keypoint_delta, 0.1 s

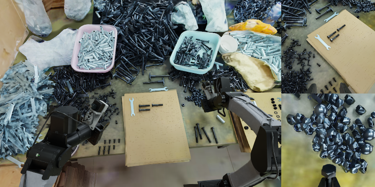R 340 810 369, -4 95 32, 97 -4 24, 9. L -145 601 211, 44 68 59, 80 0 -60, 34. Camera 870, -1 88 48, 100 1 0

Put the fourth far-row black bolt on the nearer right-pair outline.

R424458524487498496461497507 L500500500503500497496500503
